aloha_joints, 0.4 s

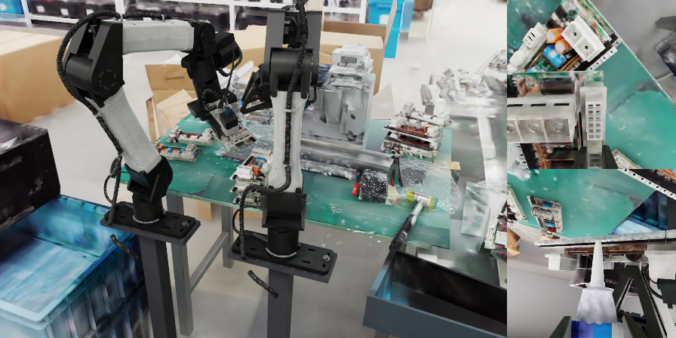R joints 13 93 83 -78 -45 79, 256 27 218, -14 69 -71, -92 -35 -16, 37. L joints -18 68 59 -70 6 114, 201 68 162, 15 -17 -97, -72 66 -23, 10. Camera -725 -368 638, 81 31 -49, 36 -93 0
[-0.322, 1.183, 1.027, -1.218, 0.113, 1.982, 0.11, 0.228, 1.621, 1.443, -1.361, -0.781, 1.385, 0.39]

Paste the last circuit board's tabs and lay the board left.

[-0.164, 1.184, 1.025, -1.219, 0.104, 1.973, 0.00, 0.261, 1.615, 1.441, -1.365, -0.780, 1.386, 0.37]
